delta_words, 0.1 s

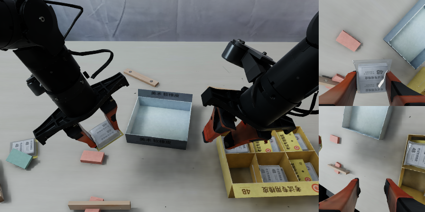R 95 353 285, -50 86 5, 86 50 9, 39. L -105 380 317, 29 96 4, 79 -26 55, 40. Camera 476, -1 71 71, 100 1 0

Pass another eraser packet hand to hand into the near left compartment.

R left 35 up 1 away 2 tipaway 1 cw 1 tipleft 7 open 1 L right 10 up 14 near 6 tipnear 3 ccw 11 tipright 6 close 40
